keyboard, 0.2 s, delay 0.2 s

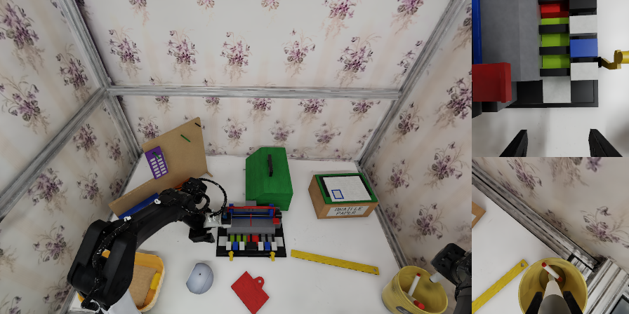R 517 576 184, 47 81 35, 59 0 -80, 15. L -89 773 369, 44 90 0, -2 1 -100, 53. Camera 851, 0 72 70, 100 1 0

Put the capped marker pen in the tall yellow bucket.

R> a5 f16 w3 k4 e3 j6 x15
